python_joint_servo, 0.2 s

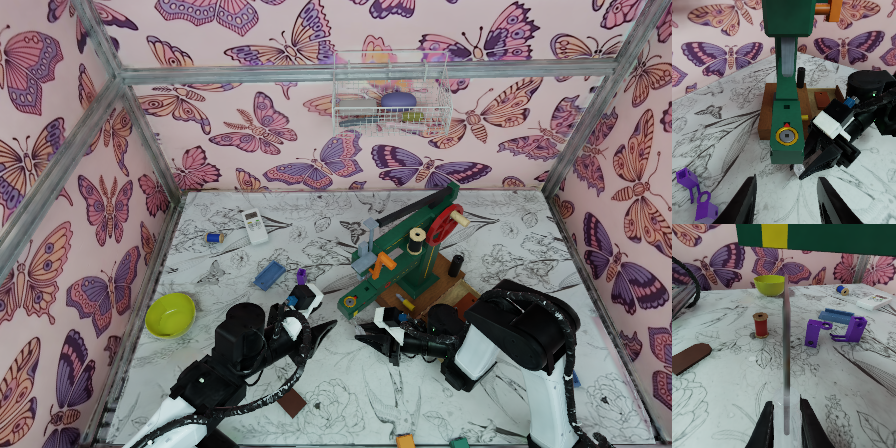R joints 37 121 27 82 -39 -9, 252 26 68, 22 96 -15, 98 -22 2, 17. L joints -33 41 25 -4 16 7, 222 103 212, 60 -73 -32, -77 -64 0, 44. Camera -108 70 880, 64 1 -77, 0 -100 -2
right.servo_j([0.649, 2.108, 0.479, 1.428, -0.686, -0.163])
right.gripper.move(0.017)
left.servo_j([-0.578, 0.719, 0.438, -0.069, 0.284, 0.118])
left.gripper.move(0.044)

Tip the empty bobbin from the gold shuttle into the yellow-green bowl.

right.servo_j([0.639, 2.126, 0.498, 1.442, -0.701, -0.134])
right.gripper.move(0.002)
left.gripper.move(0.043)
